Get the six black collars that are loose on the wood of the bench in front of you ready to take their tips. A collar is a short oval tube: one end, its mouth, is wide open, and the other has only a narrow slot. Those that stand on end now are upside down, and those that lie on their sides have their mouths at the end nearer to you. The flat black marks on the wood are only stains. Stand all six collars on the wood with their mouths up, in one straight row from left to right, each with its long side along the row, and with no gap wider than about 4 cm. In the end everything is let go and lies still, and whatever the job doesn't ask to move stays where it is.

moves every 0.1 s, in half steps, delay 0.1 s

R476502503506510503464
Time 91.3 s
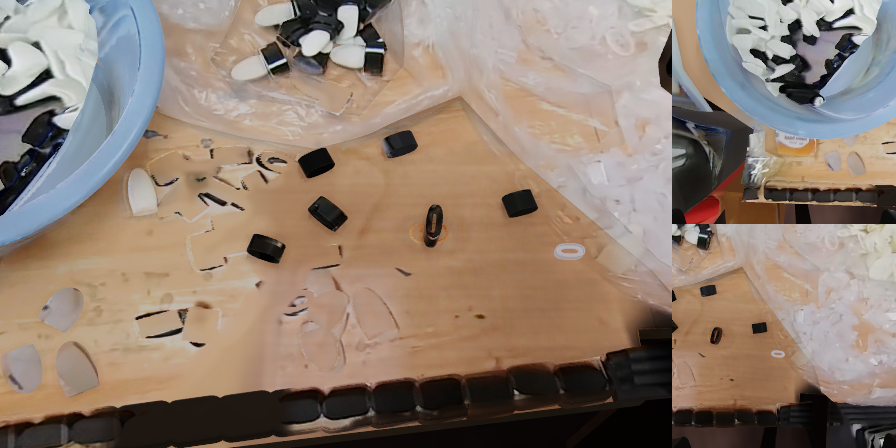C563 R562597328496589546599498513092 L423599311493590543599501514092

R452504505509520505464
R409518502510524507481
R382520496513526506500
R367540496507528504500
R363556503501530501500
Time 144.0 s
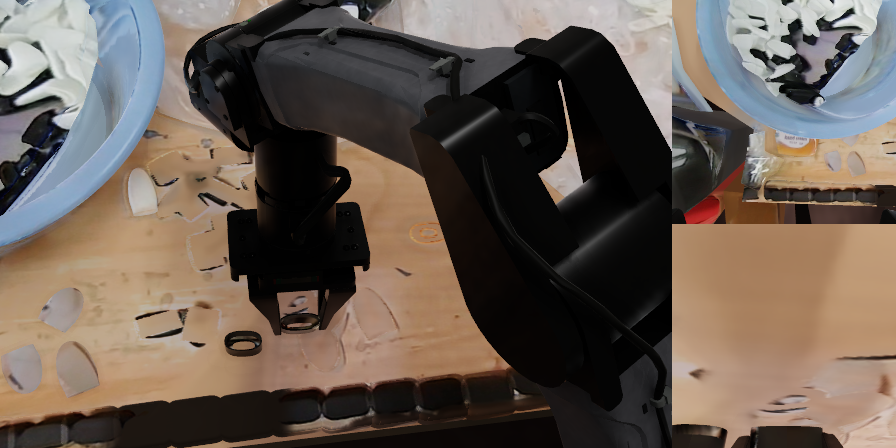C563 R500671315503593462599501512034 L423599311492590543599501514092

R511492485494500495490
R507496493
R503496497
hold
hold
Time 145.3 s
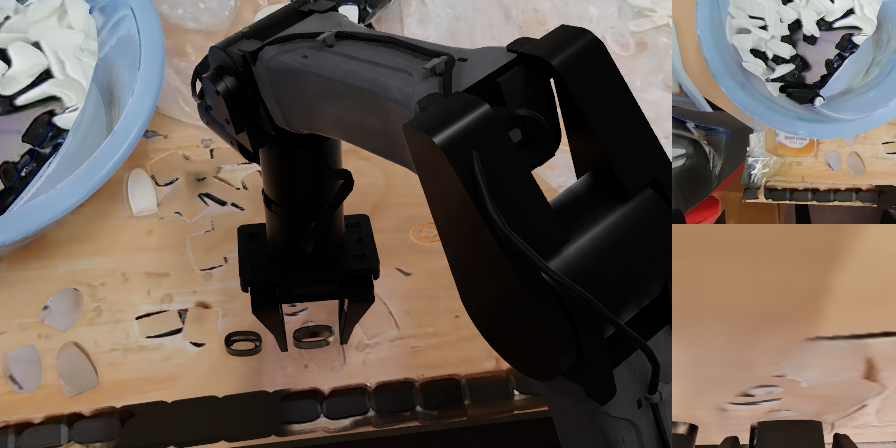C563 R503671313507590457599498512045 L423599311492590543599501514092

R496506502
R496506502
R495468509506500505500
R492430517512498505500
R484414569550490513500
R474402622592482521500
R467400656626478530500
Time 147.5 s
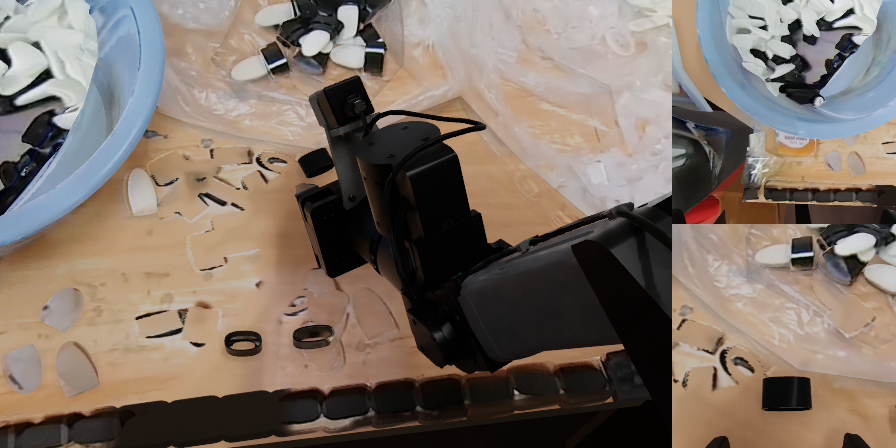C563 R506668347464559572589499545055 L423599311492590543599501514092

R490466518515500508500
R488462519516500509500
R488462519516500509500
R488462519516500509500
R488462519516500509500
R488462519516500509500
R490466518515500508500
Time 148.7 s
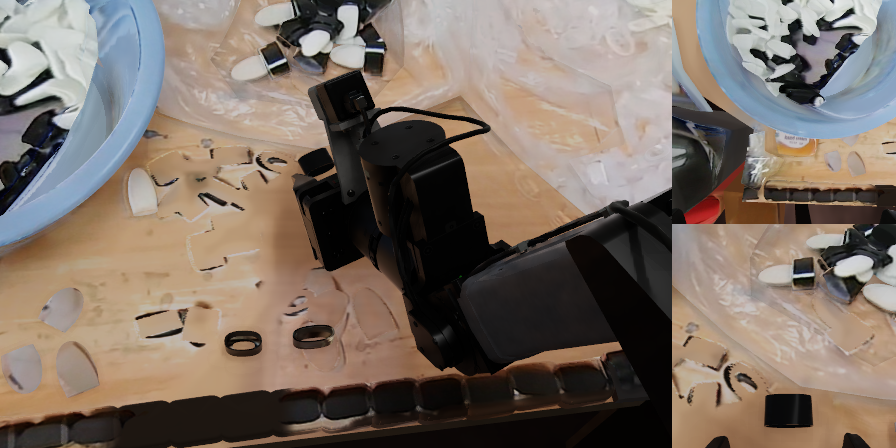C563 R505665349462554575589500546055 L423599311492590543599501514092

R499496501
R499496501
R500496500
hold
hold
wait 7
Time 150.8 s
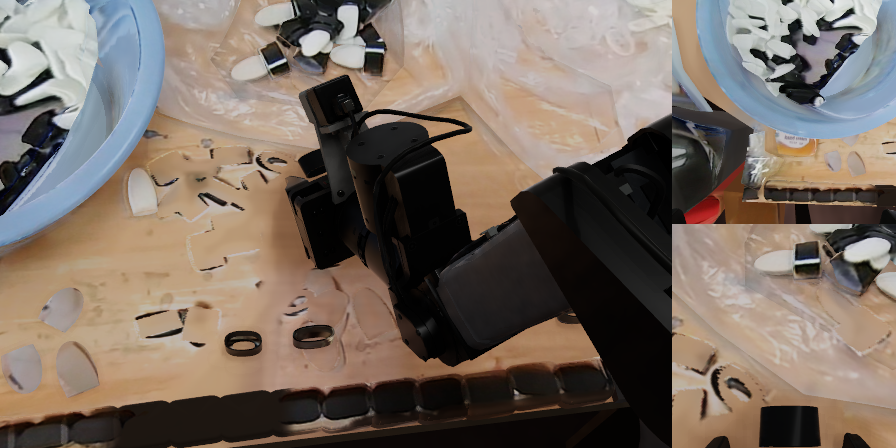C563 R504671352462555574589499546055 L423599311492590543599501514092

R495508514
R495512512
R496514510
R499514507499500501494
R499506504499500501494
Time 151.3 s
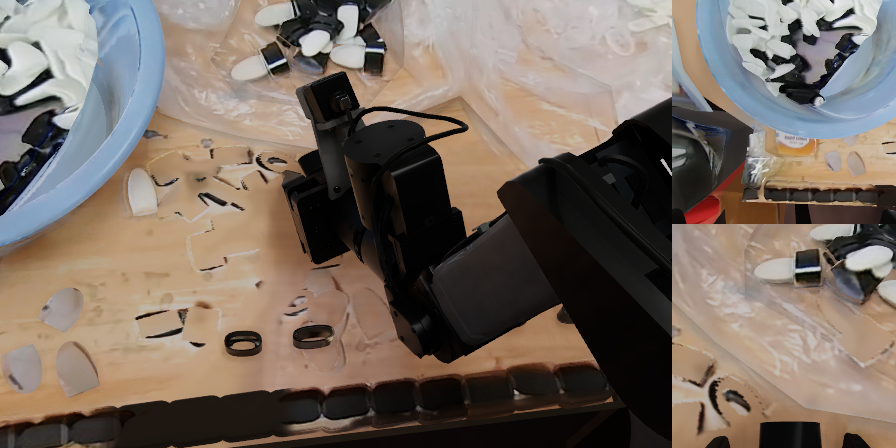C563 R503671353462554575589500546054 L423599311492590543599501514092

hold
hold
hold
R501504499
R501504499500502500467
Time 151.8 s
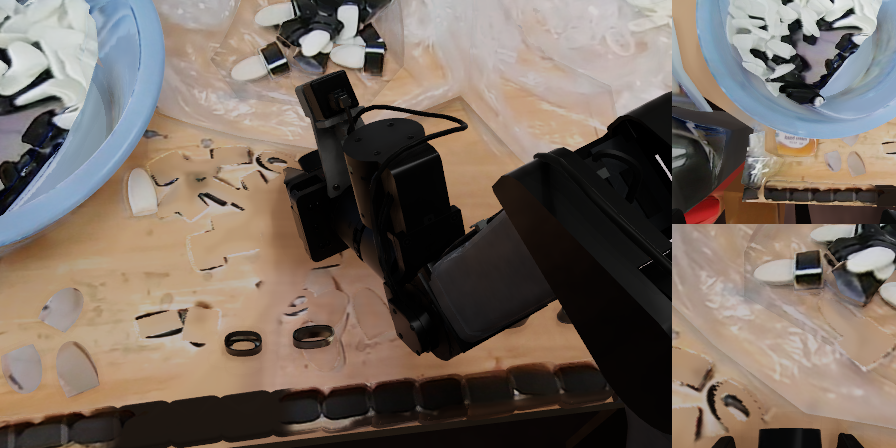C563 R503671354461554575589500546050 L423599311492590543599501514092

R501502499500502500467
R501502499500502500483
R501500499500502500489
R501500499500500500489
R501500499500500500489
R511490485490502493490
R518480474479504487490
R533472452462512479490
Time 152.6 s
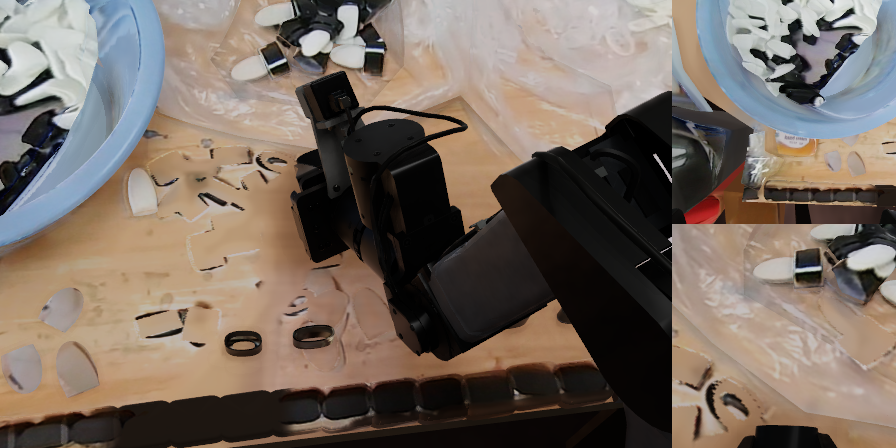C563 R503672353462555574589500546028 L423599311492590543599501514092

R543464434450520474490
R551468419442524469490
R553482399431524463490
R559500378418522459490
R566506363411524455490
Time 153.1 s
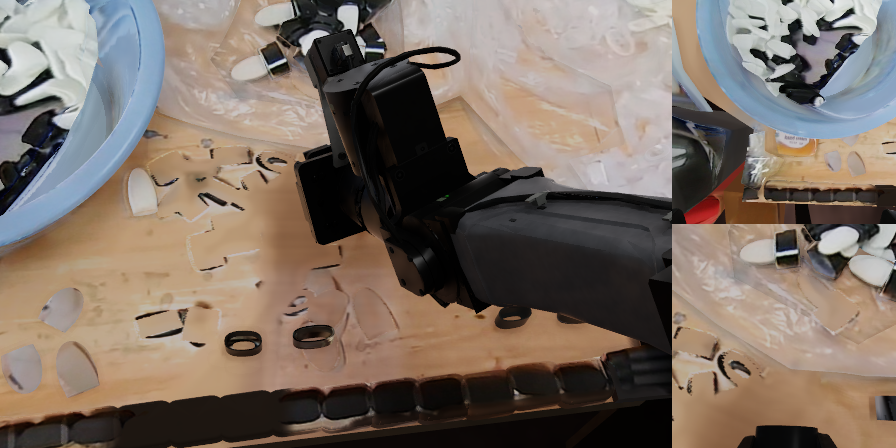C563 R507661347475575561593500538028 L423599311492590543599501514092

R572514342396524455490
R574520325384524452490
R575506309366530452490
R578496290350534451490
R570484302355534458490
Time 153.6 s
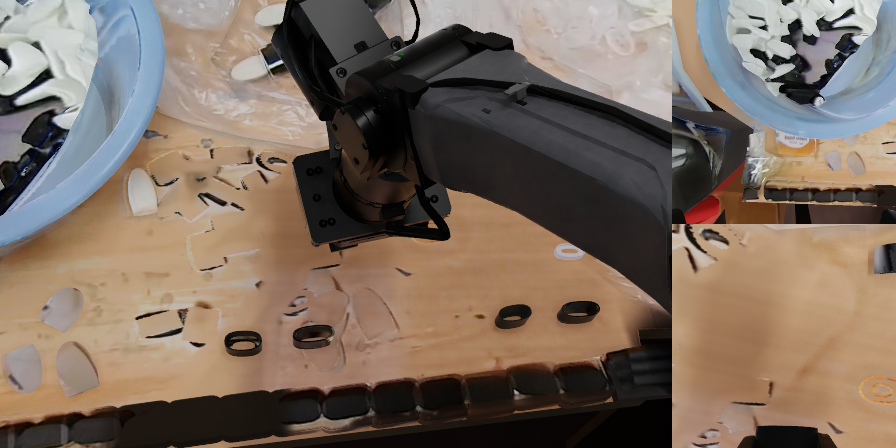C563 R511660332497599516597499525028 L423599311492590543599501514092

R561470318365534465490
R553498357394528472490
R545524387420520479490
R518534444461508492490
R497540492492500503490
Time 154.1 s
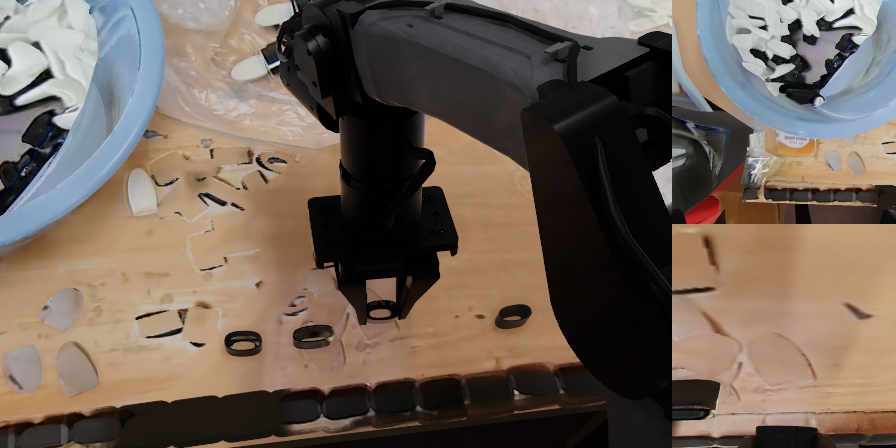C563 R516666316507592461599498512028 L423599311492590543599501514092

R497524497
R505512486494498500490
R515504465484498494490
R520502456480498493490
R524500452478498491490
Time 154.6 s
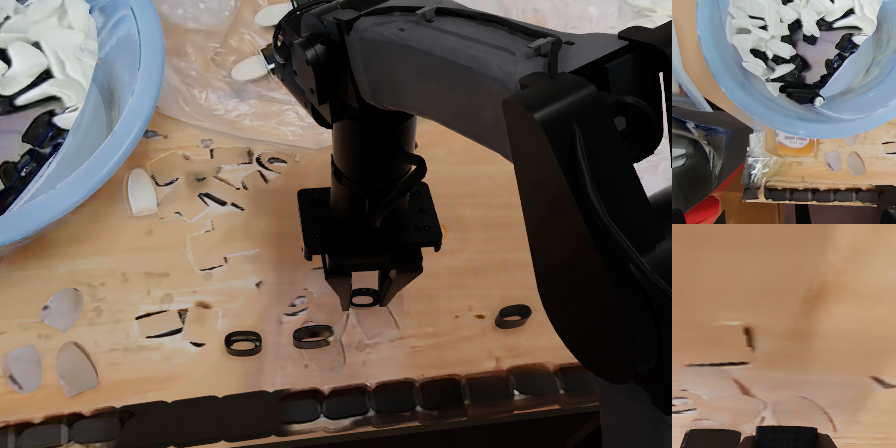C563 R513670321502595468599502512028 L423599311492590543599501514092

R524500452478498491490
R522498455478498491490
R518494462483500492490
R515490468484500494490
R514490475488500495490
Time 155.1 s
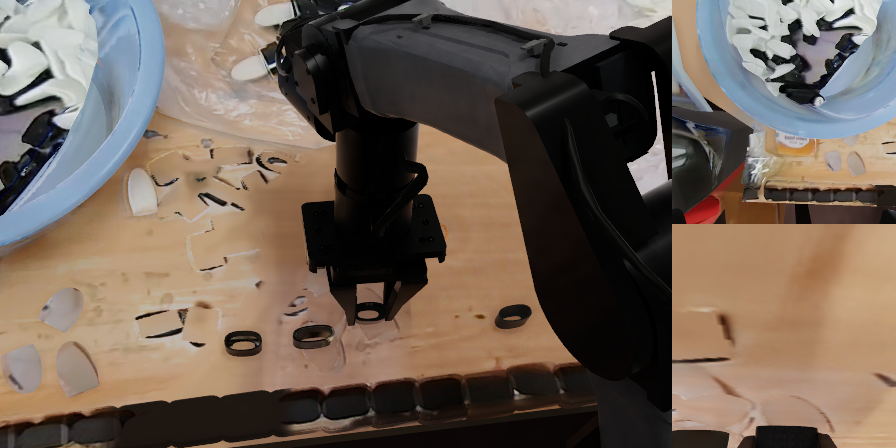C563 R514671318504593464599501512028 L423599311492590543599501514092

R510490482493500496490
R507494490
R504496496
hold
R500498503
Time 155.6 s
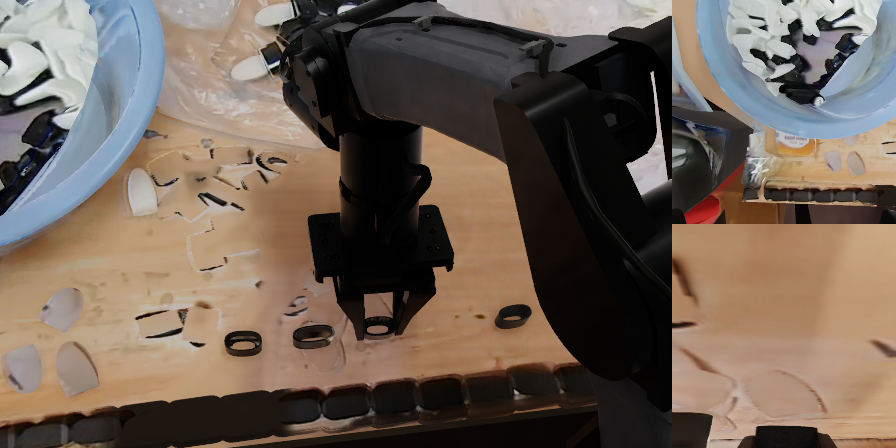C563 R516670315506591459599499512028 L423599311492590543599501514092

R499498504
R499498504
R499498504
R499498504
R499498504
R499498504
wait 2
R500506500497500500490
R503514497494500500490
R501514496494500500514
R501514496496500499512
R500514494496498499509
R500514494
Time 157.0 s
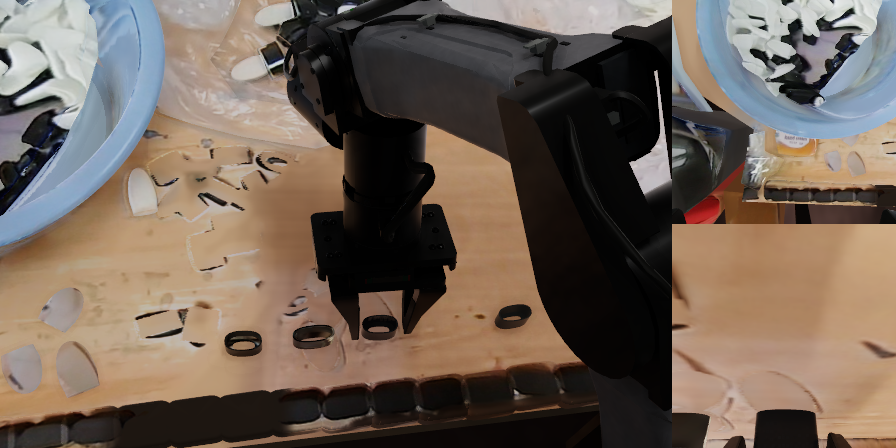C563 R516670315505591459599499511040 L423599311492590543599501514092

R500514494
R500514494
R496476504501498501500
R495436514510496504500
R492420571551492509500
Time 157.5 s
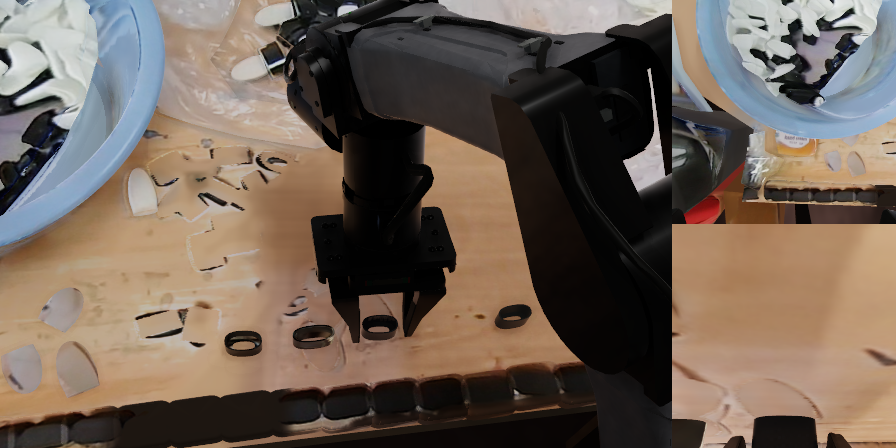C563 R517670314506590457599499512040 L423599311492590543599501514092

R491410627591486515500
R489406668626484522500
R489414686642486525500
R493426682640488526516
R494424680639490528516
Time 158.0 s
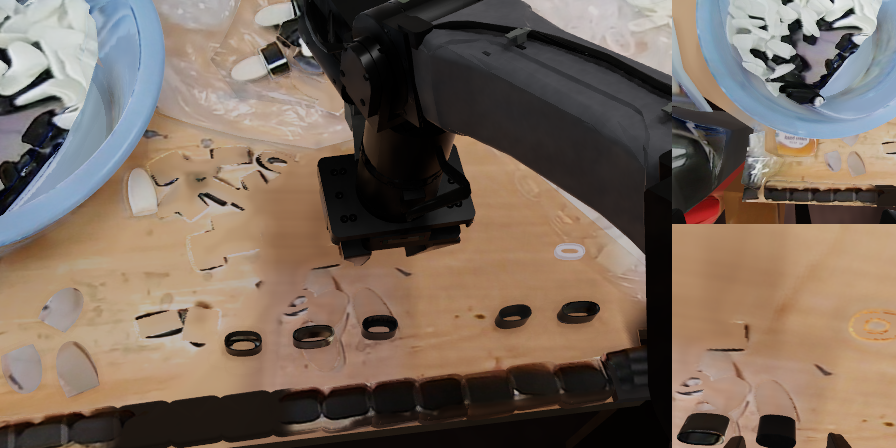C563 R517660329497600504598502520044 L423599311492590543599501514092

R495412670633492528508
R492394665633492531500
R488378654632490535500
R489368644631488537500
R490386625618488533500
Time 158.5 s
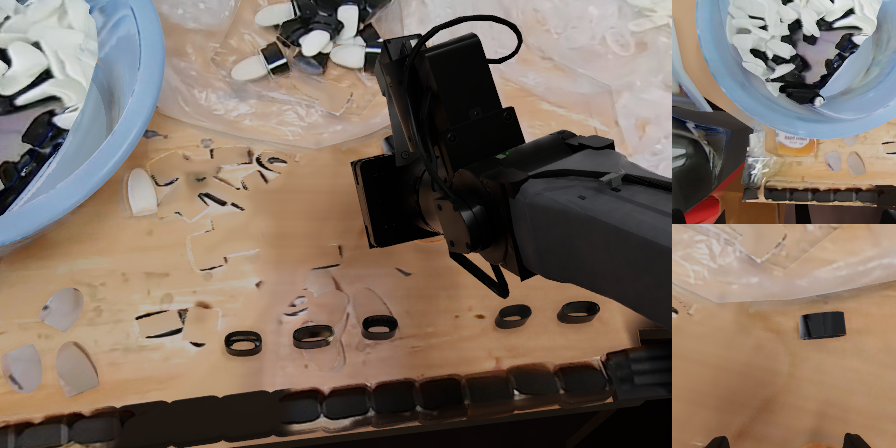C563 R521662344483582555596501528055 L423599311492590543599501514092

R490402610606488531500
R488418588586488527500
R492434568572490522500
R495464536540494512500
R499494510514496505500
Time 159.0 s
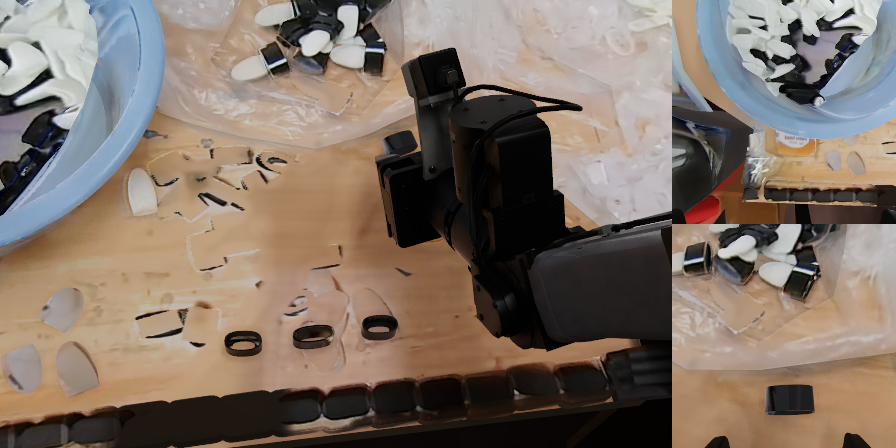C563 R523665353474559576595500532055 L423599311492590543599501514092

R496488507509498505500
R495478514512500505500
R495470520514500505500
R495466520516500506500
R495466520516500506500
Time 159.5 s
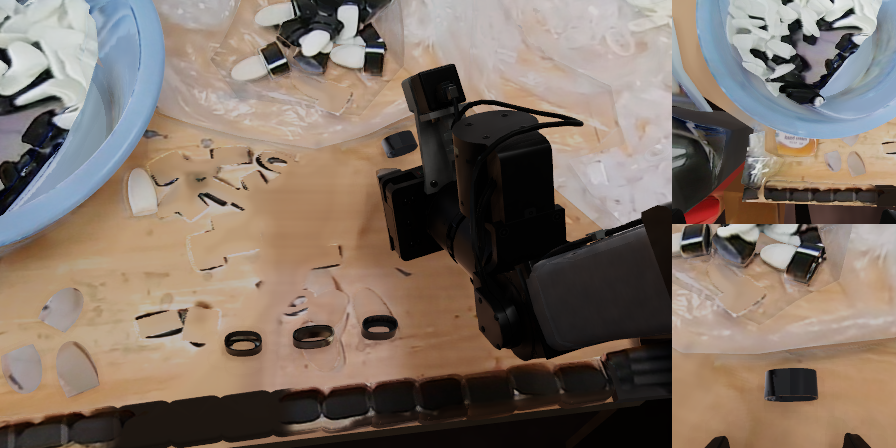C563 R524668352473560575594500534055 L423599311492590543599501514092

R497466521516502506500
R495466520516502506500
R495466520516502506500
R495468517514500505500
R498474514512500505500
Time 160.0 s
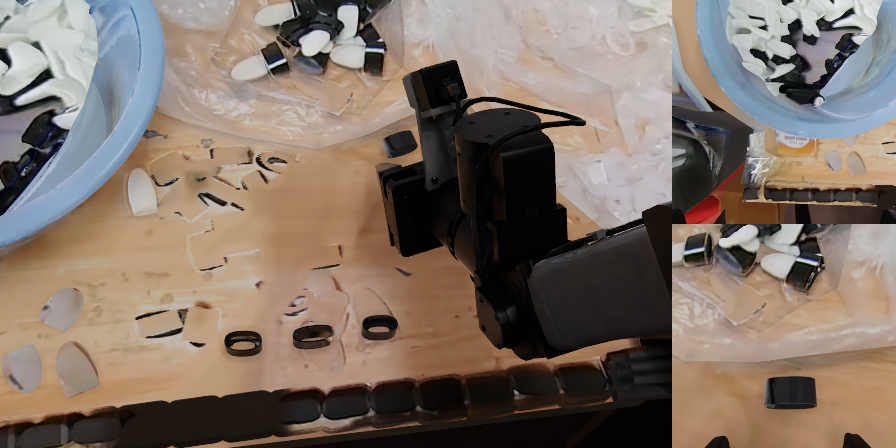C563 R524667352472558576594500534055 L423599311492590543599501514092

R499482510509500502500
R497488506
R497494503
hold
hold
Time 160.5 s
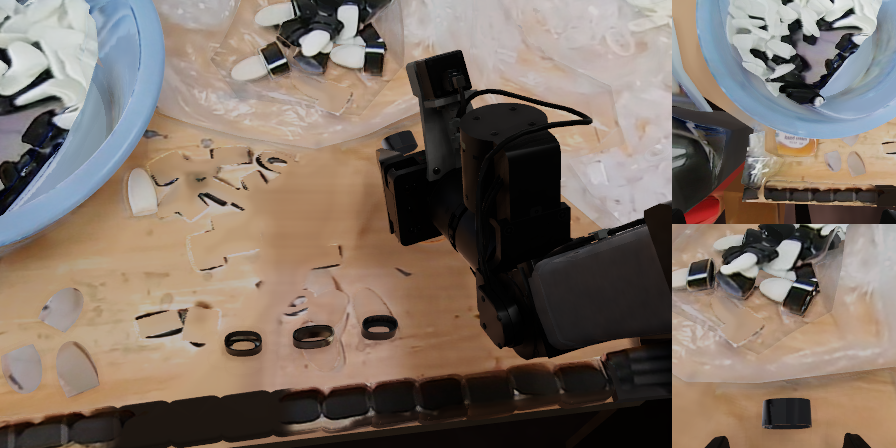C563 R524664354471554579594500534055 L423599311492590543599501514092

hold
R496510507
R492520517
R489534525
R488542532
R486524533
R488508532506500503500
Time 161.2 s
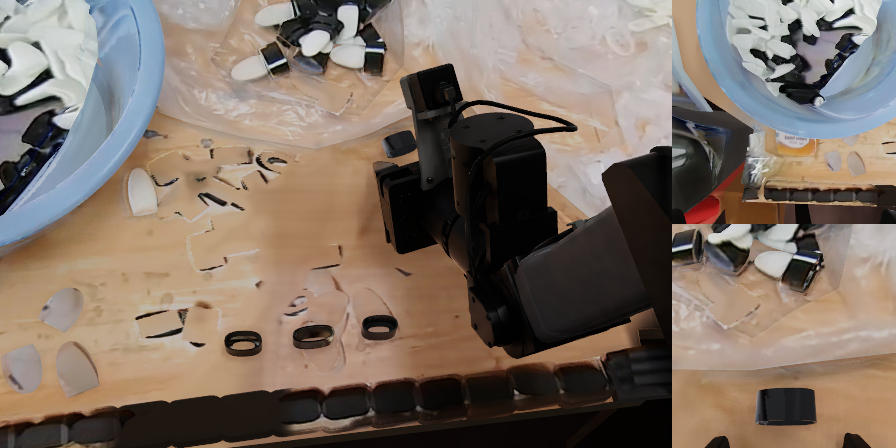C563 R523671355472556578594500534055 L423599311492590543599501514092

R490500523
R492500517
R492500515
R494500513
R494500513
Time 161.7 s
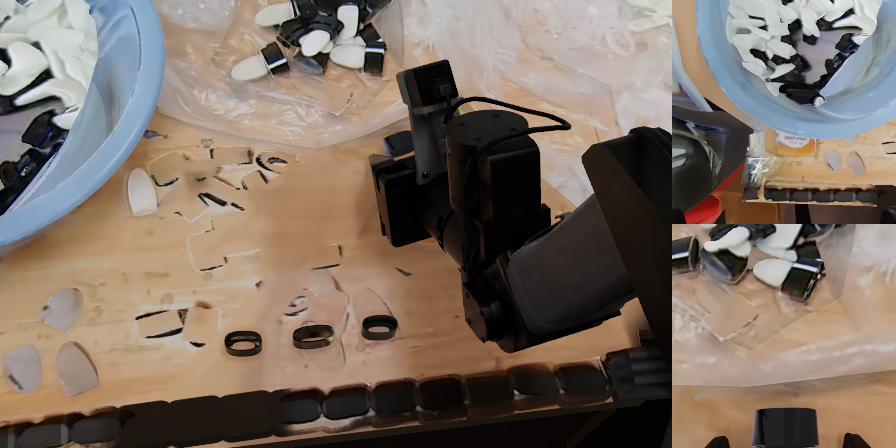C563 R523672358472555579594500534055 L423599311492590543599501514092

R495500509501500501494
R496502504500500500494
hold
hold
hold
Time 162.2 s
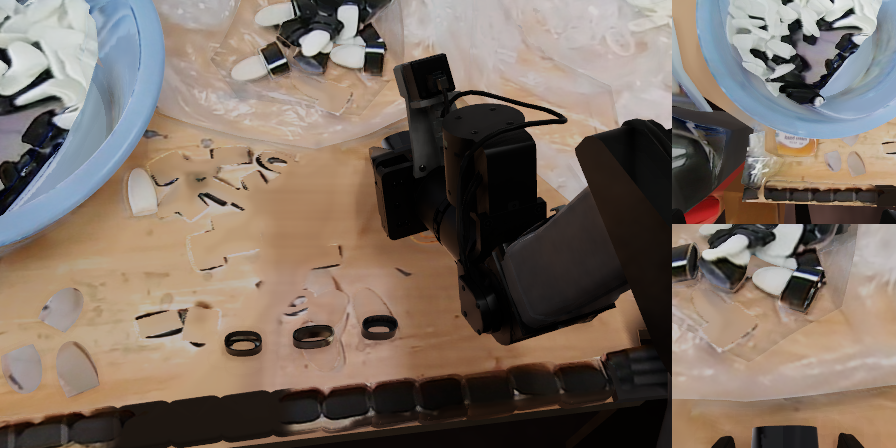C563 R522672359472554579594500534050 L423599311492590543599501514092

hold
R501502499500500500467
R501502499500500500467
R501502499500500500483
R501500499500500500488
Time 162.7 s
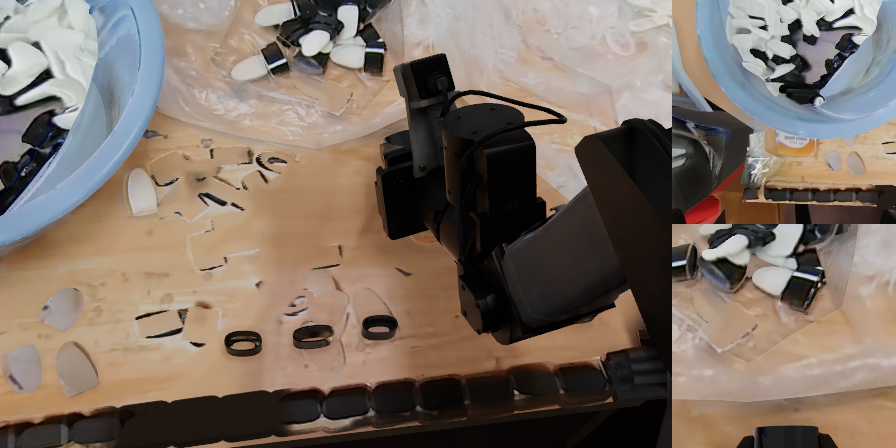C563 R522672359472554579594500534029 L423599311492590543599501514092

R501500499500500500488
R500500500500500500488
R506492484488500495490
R511484470477502493490
R523474445460508485490
R533468427448514480490
R536466414438518476490
R535482395429518474490
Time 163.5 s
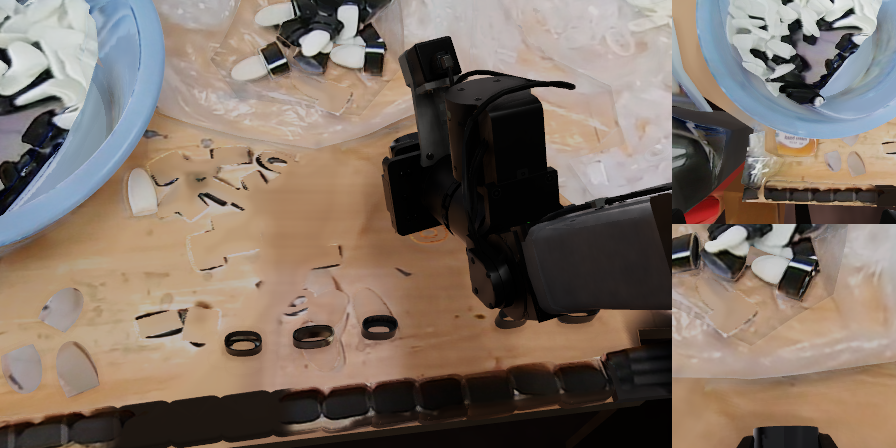C563 R524667356475563573595500533029 L423599311492590543599501514092

R541500370416518471490
R549506353408520468490
R552512334393520463490
R555514319382520461490
R553500300366522460490
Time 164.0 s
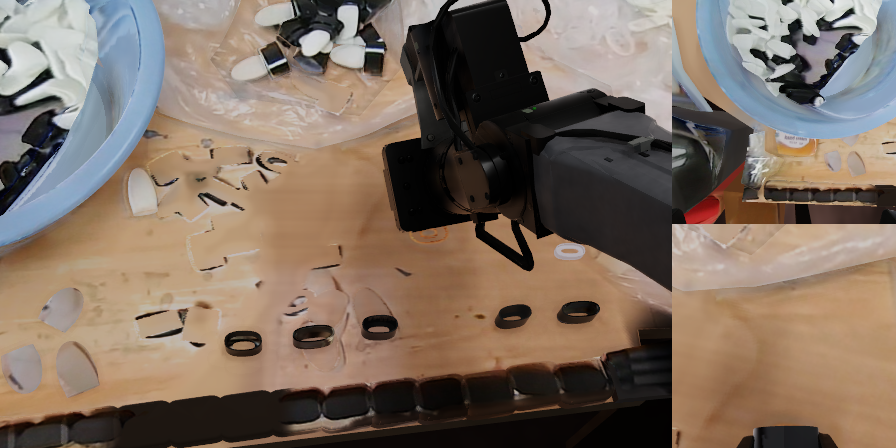C563 R526660342490591539597500524029 L423599311492590543599501514092

R553492279349524461490
R545482291355524467490
R537470310364524472490
R532496348394520477490
R529522384421516483490
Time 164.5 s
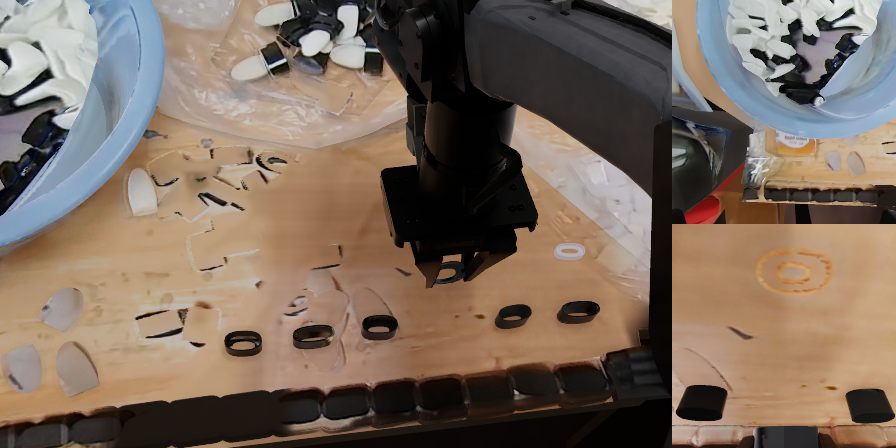C563 R529662321506596473599498515029 L423599311492590543599501514092

R514534445463508493490
R503538497496502502490
R501524501
R508512488
R514502470487502496490
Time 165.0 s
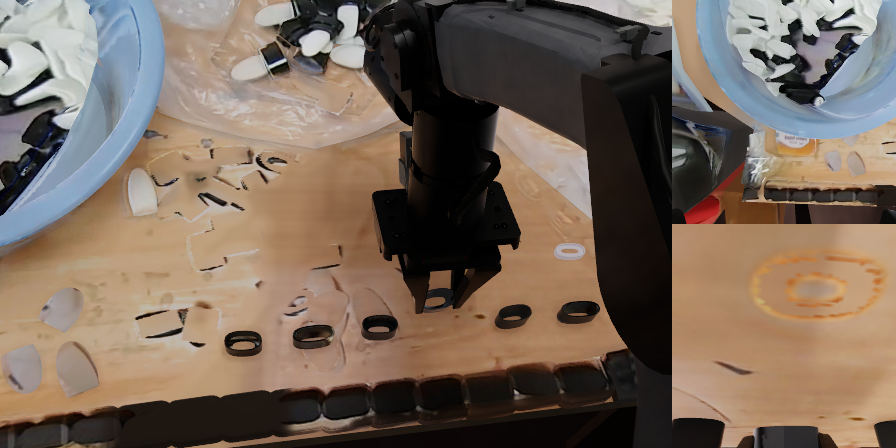C563 R528670321504594466599500513029 L423599311492590543599501514092

R519498458481502494490
R520496454480502493490
R522496452478500494490
R520494456481502494490
R516490464483500495490
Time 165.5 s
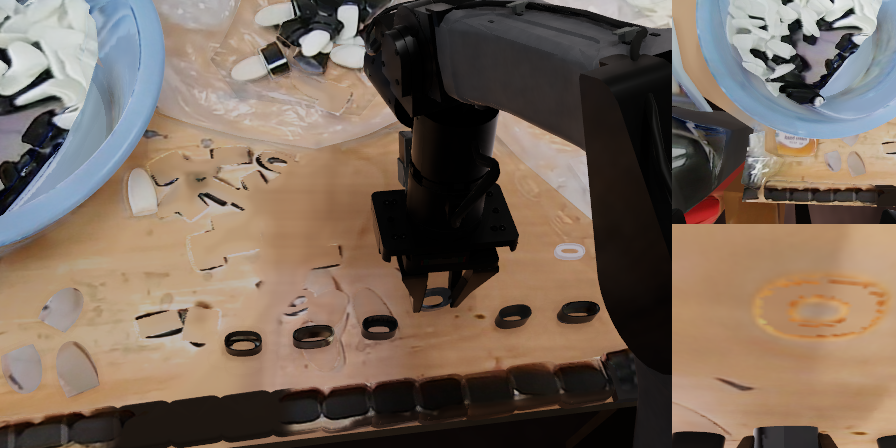C563 R528671321504594466599500512029 L423599311492590543599501514092

R511488470486500495490
R506490476489500498490
R505492483491500498490
R502496491
R501498496
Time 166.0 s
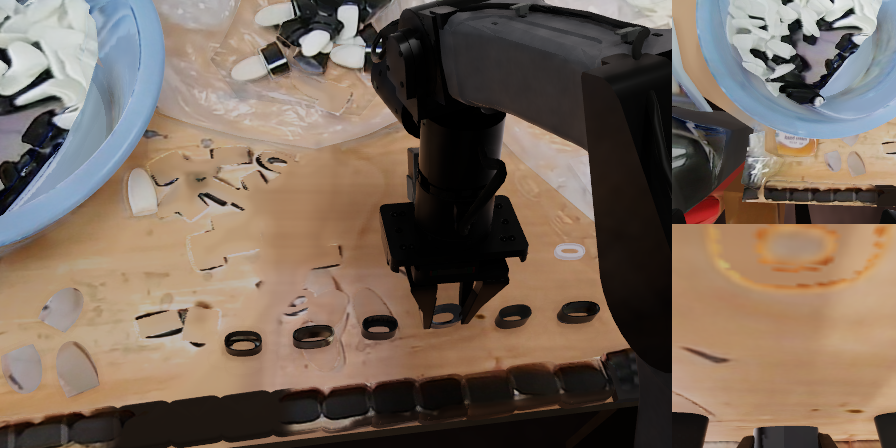C563 R530670317505592461599499512029 L423599311492590543599501514092

hold
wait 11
R500508500497498500490
R501518496494500500490
R501516496494500500514
R501510499497500500512
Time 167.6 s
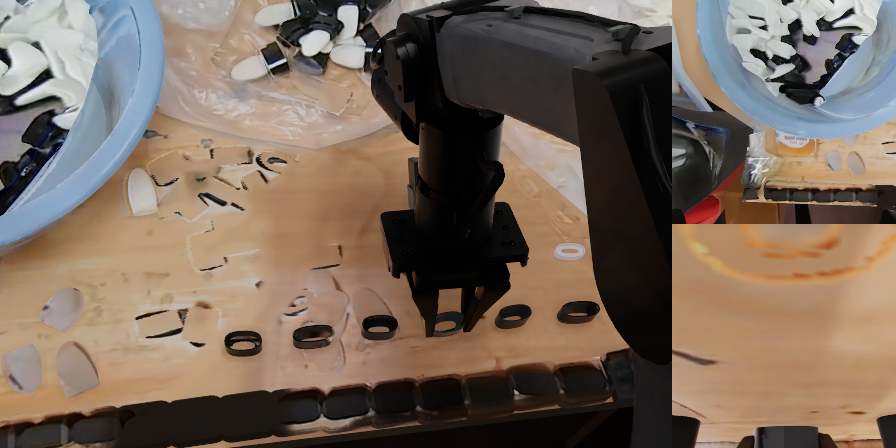C563 R530671316506590457599499512030 L423599311492590543599501514092

R500502503501500501509
R500502503
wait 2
R501456499
R503412494500500500500
R504360493504502501500
R503318494511504499500
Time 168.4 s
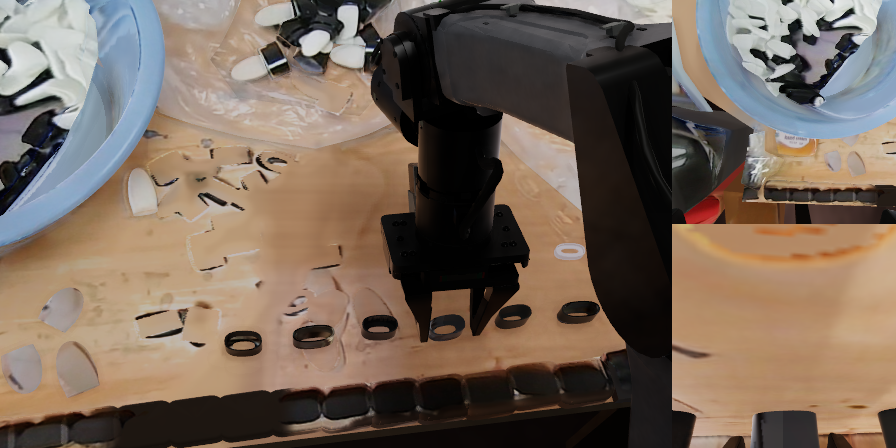C563 R530668315507589455599498512041 L423599311492590543599501514092

R497286497547504502500
R496276496575506500500
R483278507605512506515
R467286524624514515515
R470328521618516518508
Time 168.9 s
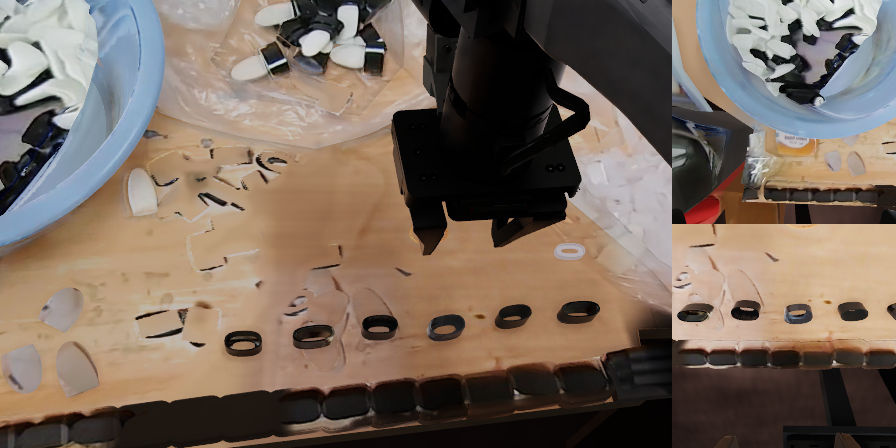C563 R526630317499600494599501512051 L423599311492590543599501514092

R473362524609518520500
R490436505564512506500
R505492486524506494500
R507510495507506493500
R506504503507506495500
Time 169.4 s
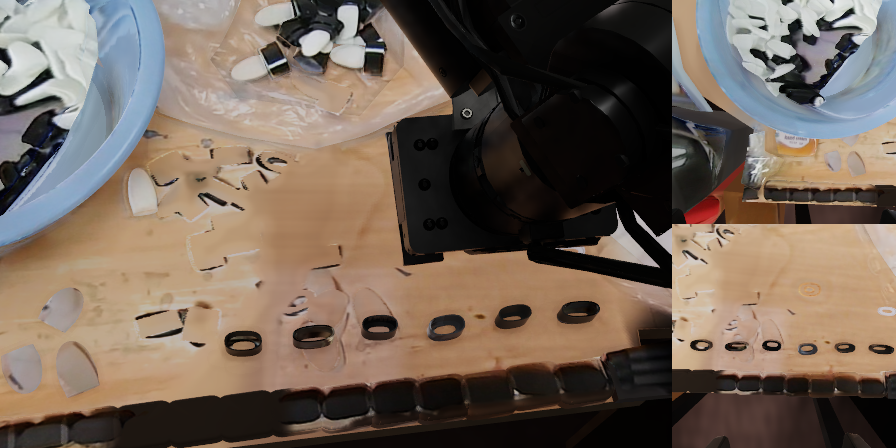C563 R523614312494594533599501514055 L423599311492590543599501514092

R502494510511506499500
R502494510511506499500
R502494510511506499500
R499492510511506499500
R499490510510504501500
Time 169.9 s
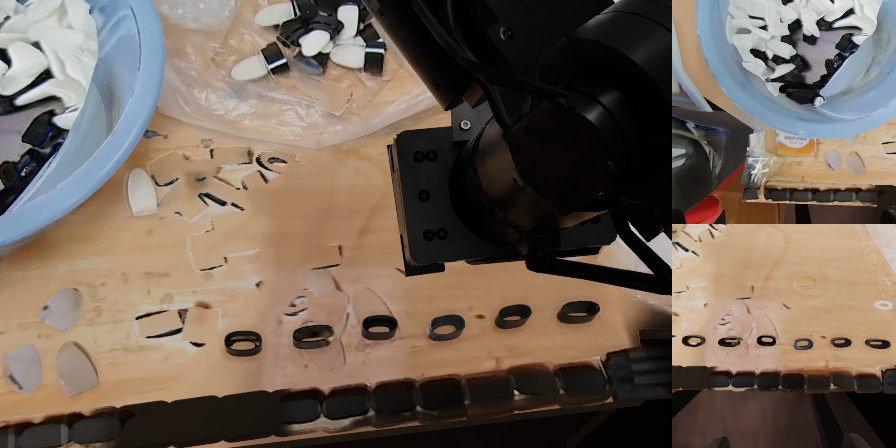C563 R524615311496595532599499514055 L423599311492590543599501514092

R499490510510504504500
R498490509507502504500
R496492507507502504500
R496490504504500504500
R497492503
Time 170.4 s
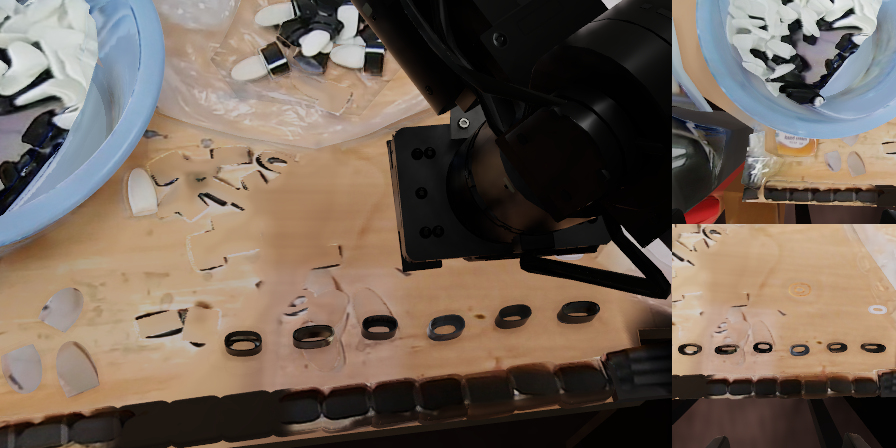C563 R524615313498593535599498511055 L423599311492590543599501514092

R497494500
R497496500
hold
hold
hold
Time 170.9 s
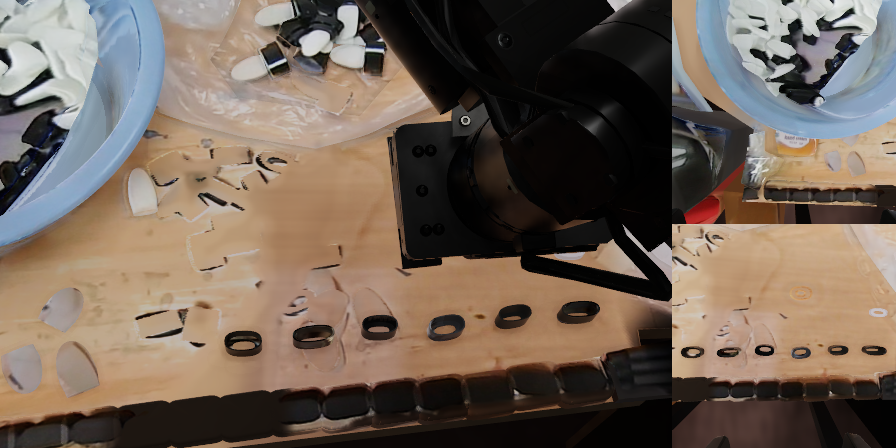C563 R524614313497593536599498511055 L423599311492590543599501514092

hold
hold
hold
hold
hold
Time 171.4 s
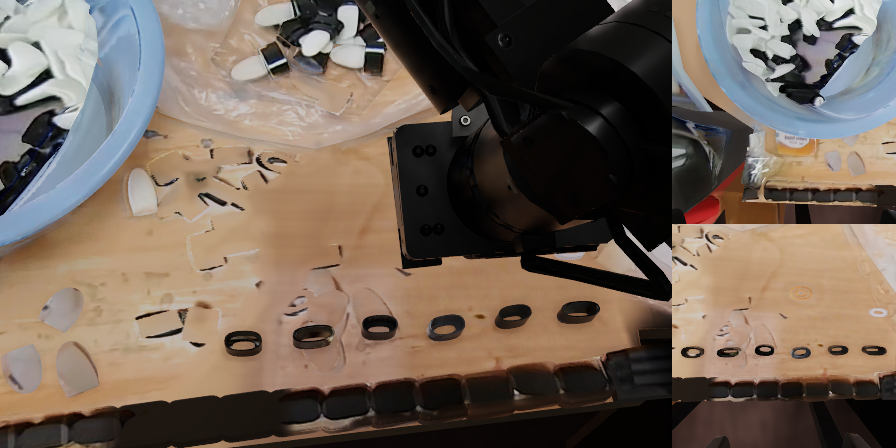C563 R524614313497593536599498511055 L423599311492590543599501514092

hold
hold
hold
hold
hold
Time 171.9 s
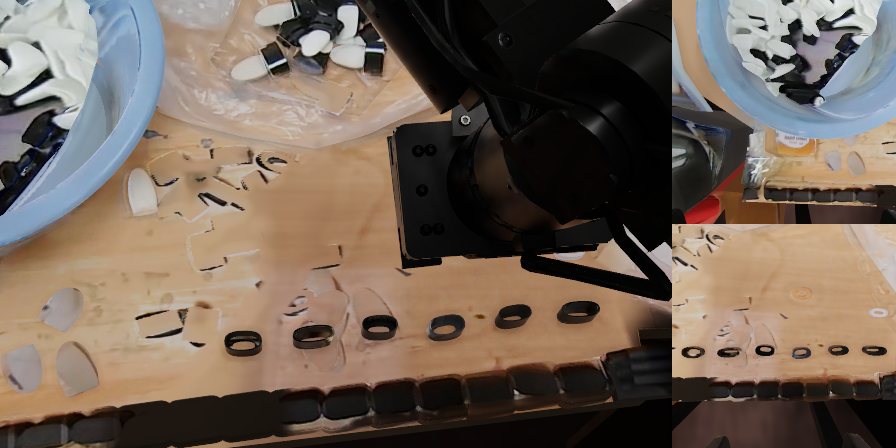C563 R524614313497593536599498511055 L423599311492590543599501514092

done
